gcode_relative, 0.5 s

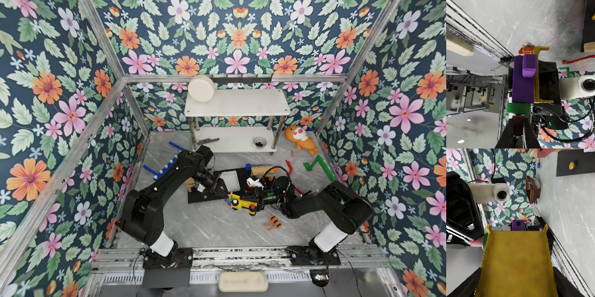R 190 -10 148, -12 99 -8, -6 -9 -99, 68. L 197 62 205, -33 -72 -61, 92 -39 -5, 12. Camera -125 84 908, 63 -1 -78, -2 -100 0

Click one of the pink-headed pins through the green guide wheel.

T1 G91 G1 X-0.7 Y-0.4 Z-1.3 A-0.2 B0.2 C-0.1 S51.5
T2 G91 G1 X-2.8 Y-1.7 Z-16.7 A0.0 B0.3 C0.2 S0.0
